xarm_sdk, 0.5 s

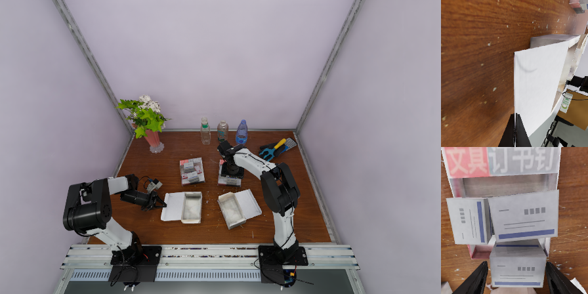R 355 -108 76, 16 -2 -99, -14 -99 -1, 66. L 206 230 49, -2 -77 -64, 1 -64 77, 1. Camera -120 -47 889, 64 0 -77, 0 -100 0
right.set_servo_cartesian([354.7, -108.2, 76.4, -179.7, -9.1, -8.1])
right.set_gripper_position(617)
left.set_servo_cartesian([206.0, 229.6, 48.7, 130.0, 1.0, -0.4])
left.set_gripper_position(9)

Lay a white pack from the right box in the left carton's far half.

right.set_servo_cartesian([354.7, -109.3, 75.5, -180.3, -8.6, -7.9])
right.set_gripper_position(413)
left.set_servo_cartesian([205.9, 229.6, 48.5, 130.1, 0.9, -0.4])
left.set_gripper_position(0)
